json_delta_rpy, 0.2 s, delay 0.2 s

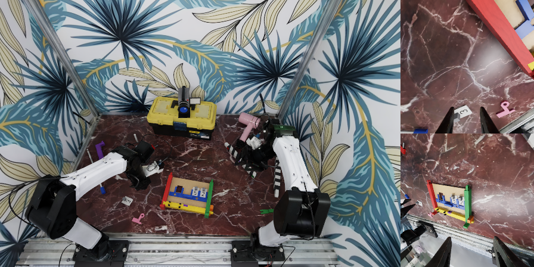R 273 -245 204, 4 49 -87, -16 -86 -49, 47. L 242 175 83, 1 -2 -100, -80 -60 0, 30. Camera -109 -63 898, 62 -1 -79, 0 -100 2

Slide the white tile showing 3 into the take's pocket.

{"right": {"grip": 0.53}, "left": {"position": {"x": -10.1, "y": 22.2, "z": 0.7}, "rotation": {"roll": 0.4, "pitch": 0.0, "yaw": 7.4}, "grip": 0.32}}
